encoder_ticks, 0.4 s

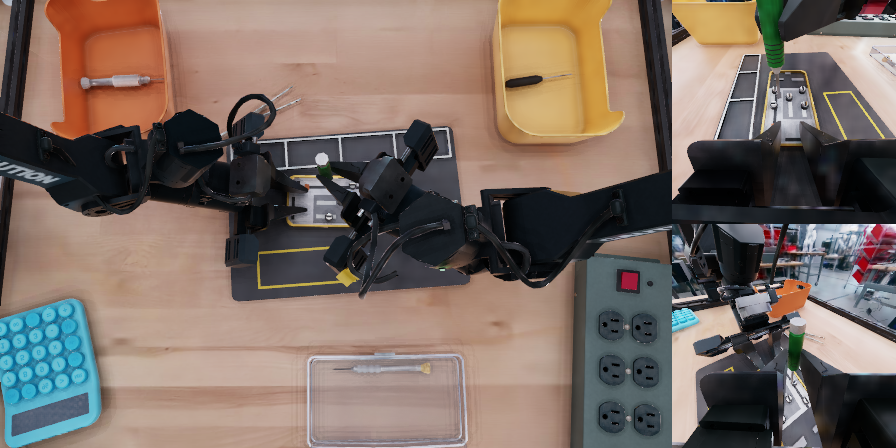R joints 4 108 47 32 34 17, 65 4 93, 51 77 -39, 83 -55 1, 14. L joints 12 109 32 41 11 8, 55 49 15, -2 -82 -56, -100 2 0, 21. Camera -110 -5 699, 19 1 -98, 0 -100 -1
2091,3273,2587,2409,2437,2237,14,2190,3284,2414,2517,2174,2138,21

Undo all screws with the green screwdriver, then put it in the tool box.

2128,3318,2683,2266,2597,2373,0,2189,3281,2418,2496,2171,2137,20
